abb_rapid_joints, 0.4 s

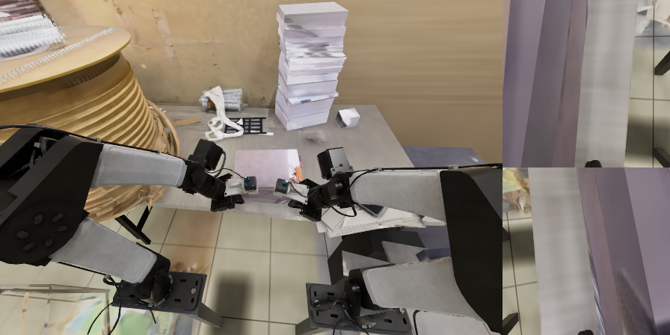R joints 12 79 29 -17 -28 -66, 244 -98 26, 26 53 -81, 97 -17 20, 0. L joints -19 84 34 -16 28 64, 247 61 26, 19 -56 -81, -98 -6 -18, 0. Camera -84 -20 552, 67 8 -74, 8 -100 -4
T_ROB_R: MoveAbsJ [11.8,78.7,29.5,-16.8,-27.6,-66.0], vmax, fine, tool0;
T_ROB_R: g_MoveTo 0.0;
T_ROB_L: MoveAbsJ [-19.2,84.5,34.3,-15.9,27.8,64.1], vmax, fine, tool0;
T_ROB_L: g_MoveTo 0.0;

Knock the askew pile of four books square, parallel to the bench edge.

T_ROB_R: MoveAbsJ [10.2,78.2,29.8,-15.5,-23.4,-65.8], vmax, fine, tool0;
T_ROB_L: MoveAbsJ [-17.4,84.9,35.6,-13.3,23.0,64.7], vmax, fine, tool0;
T_ROB_L: g_MoveTo 0.3;
